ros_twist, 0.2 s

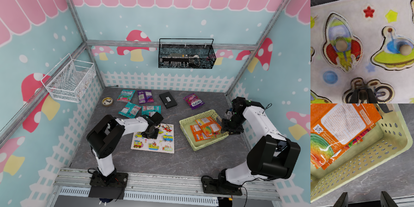R 261 -354 144, -2 0 -100, -17 -98 0, 43. L 276 94 23, 23 -6 -97, -24 -97 1, 11. Camera -117 55 833, 64 3 -77, 6 -100 1

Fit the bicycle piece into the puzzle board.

right_twist: {linear: {x: 0.000, y: 0.000, z: 0.000}, angular: {x: 0.00, y: 0.00, z: 0.00}}
right_gripper: {position: 0.044}
left_twist: {linear: {x: 0.000, y: 0.000, z: 0.000}, angular: {x: 0.00, y: 0.00, z: 0.00}}
left_gripper: {position: 0.025}
